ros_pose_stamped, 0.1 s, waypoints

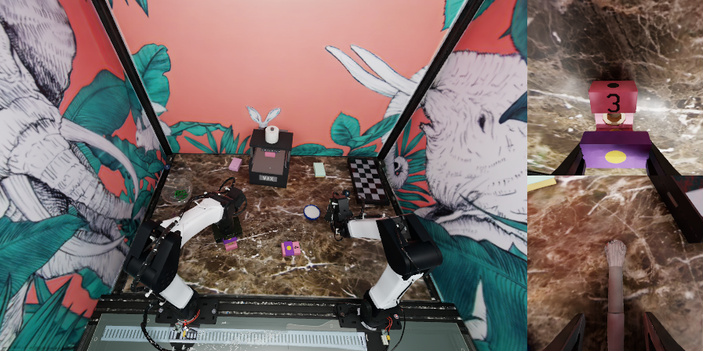R 394 -271 14, 68 -24 -69, -33 -94 -1, 52. L 240 186 56, 0 0 -100, 35 -94 0, 54. Camera -115 53 863, 64 1 -77, 2 -100 1
right_pose: {position: {x: 0.3935, y: -0.2707, z: 0.0136}, orientation: {x: 0.907, y: -0.157, z: 0.386, w: 0.063}}
right_gripper: {position: 0.0515}
left_pose: {position: {x: 0.2403, y: 0.1861, z: 0.0558}, orientation: {x: 0.984, y: 0.176, z: -0.001, w: 0.001}}
left_gripper: {position: 0.0538}

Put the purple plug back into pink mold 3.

right_pose: {position: {x: 0.3976, y: -0.2696, z: 0.0580}, orientation: {x: 0.904, y: -0.165, z: 0.390, w: 0.064}}
right_gripper: {position: 0.0703}
left_pose: {position: {x: 0.2396, y: 0.1869, z: 0.0410}, orientation: {x: 0.985, y: 0.174, z: -0.003, w: -0.002}}
left_gripper: {position: 0.0135}
